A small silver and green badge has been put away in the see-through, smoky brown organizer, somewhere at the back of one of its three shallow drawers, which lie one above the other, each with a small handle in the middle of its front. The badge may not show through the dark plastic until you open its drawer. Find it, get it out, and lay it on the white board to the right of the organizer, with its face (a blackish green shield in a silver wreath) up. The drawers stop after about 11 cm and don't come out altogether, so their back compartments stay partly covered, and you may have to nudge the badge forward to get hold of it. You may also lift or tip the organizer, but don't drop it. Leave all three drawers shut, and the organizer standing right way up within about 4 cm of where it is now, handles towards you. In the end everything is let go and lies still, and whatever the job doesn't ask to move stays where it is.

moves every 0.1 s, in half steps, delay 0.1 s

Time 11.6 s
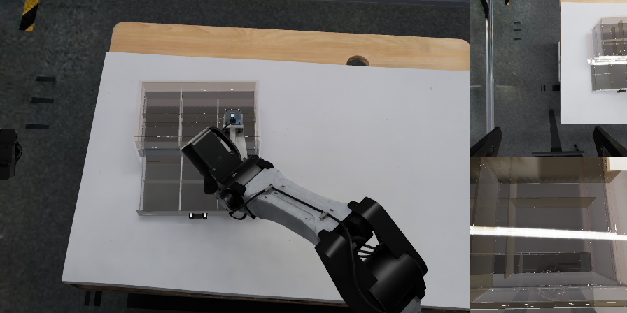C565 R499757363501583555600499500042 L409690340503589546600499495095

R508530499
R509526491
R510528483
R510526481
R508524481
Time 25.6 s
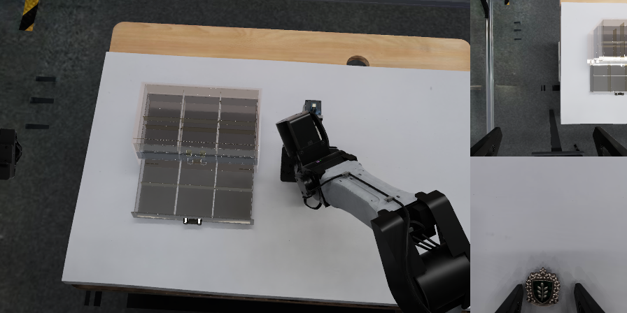C565 R534760367506585552600497494053 L409690340503589546600499495095

R456438376514502500500
R459452366514506500500
R465458365516510500500
R468458377518514502500
R469458383519516504500
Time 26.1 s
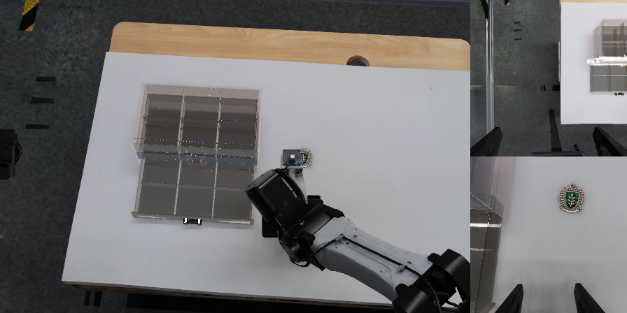C565 R523754339503584553600496500053 L409690340503589546600499495095

R454466411519518504500
R440476434516518502500
R415490477514518502500
R388496510513518505500
R377500532513516505500
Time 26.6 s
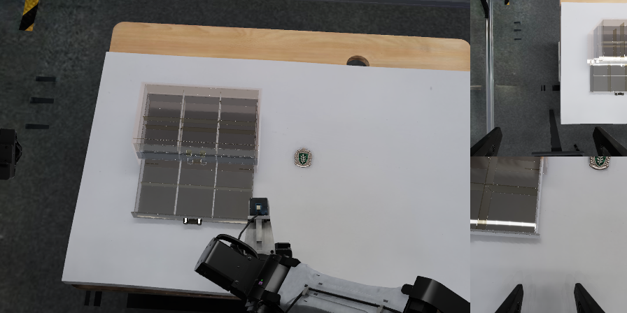C565 R508754322504583556600495500053 L409690340503589546600499495095

R373500534513512505500
R391496530513510505500
R408496524512508503500
R438490519510508501500
R455486515510506501500
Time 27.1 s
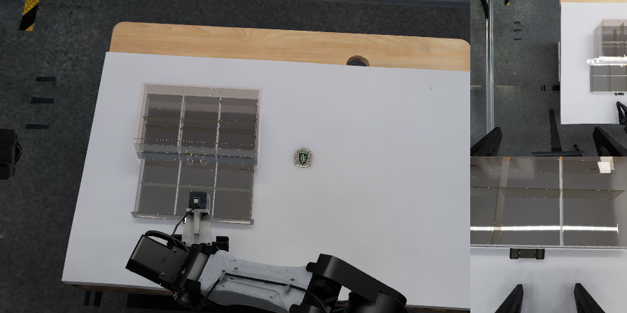C565 R483759327504582557600498496053 L409690340503589546600499495095

R479482510510506499500
R493478507510504499500
R497478506510504499500
R497478506510502501500
R495476507510502501500
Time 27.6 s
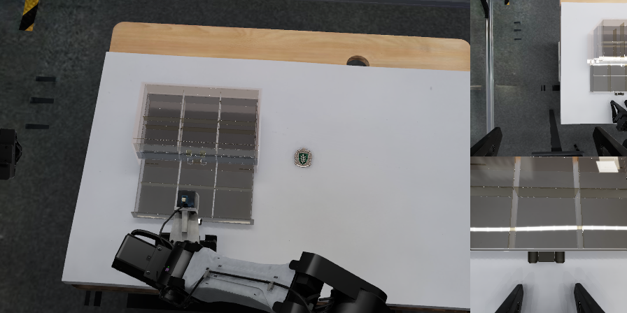C565 R480760328505582557600497494053 L409690340503589546600499495095

R495476507510502501500
R495478507508502501500
R496482504506502501500
R498488504
R498492502
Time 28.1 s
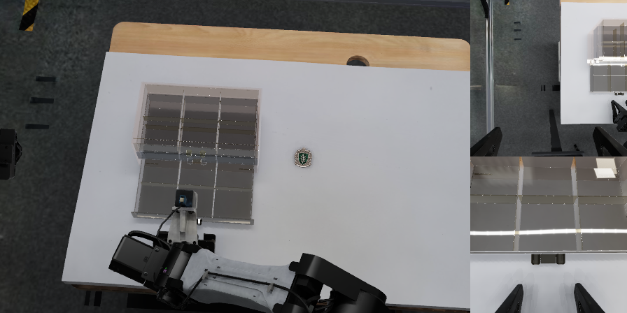C565 R479758328506580560600497494053 L409690340503589546600499495095

R498494500
R498496500
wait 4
R500500518
R502502538
R503502566
R504504588
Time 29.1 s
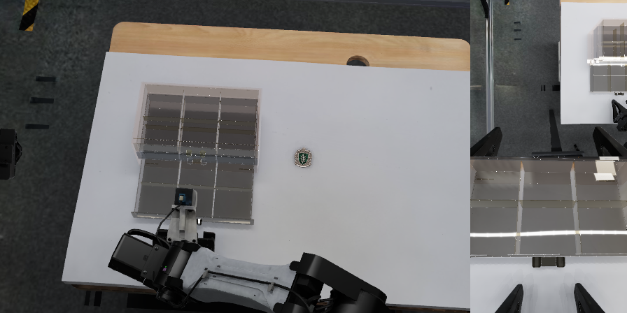C565 R479757330506579561600497493053 L409690340503589546600499495095

R505512600
R505524598496496498500
R503528596496494498500
R503530596494494499500
R503530582494494499500
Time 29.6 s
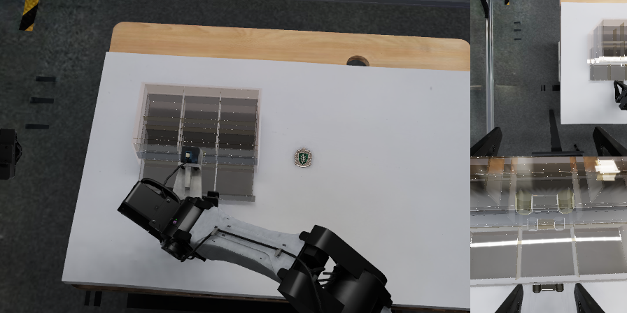C565 R481755349506578562600499491053 L409690340503589546600499495095

R502530568494494499500
R502530550494492497500
R501530542494492497500
R500532536494494499500
R500532534492494499500
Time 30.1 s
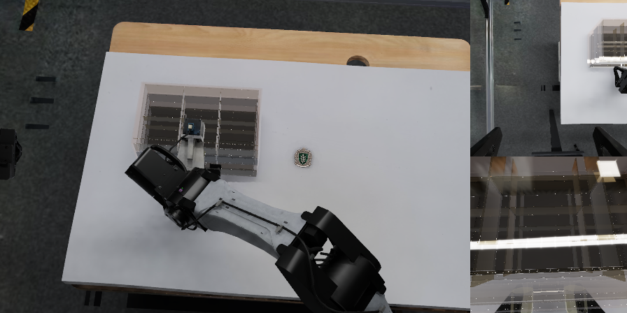C565 R481755361506578563600499492053 L409690340503589546600499495095

R499532524492496499500
R500532518494496501500
R502532518
R502532518
R502532518
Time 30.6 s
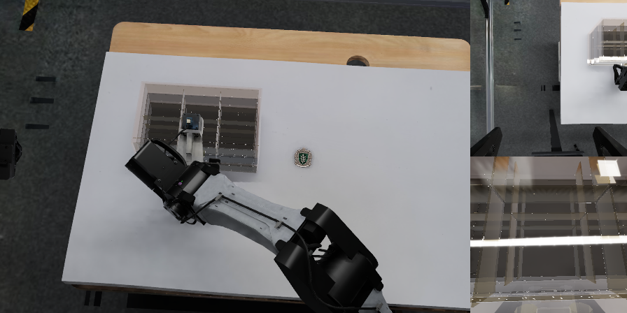C565 R481755362506578562600498493053 L409690340503589546600499495095

R502532518
R502530516
R504528514
R505520510
R504504504
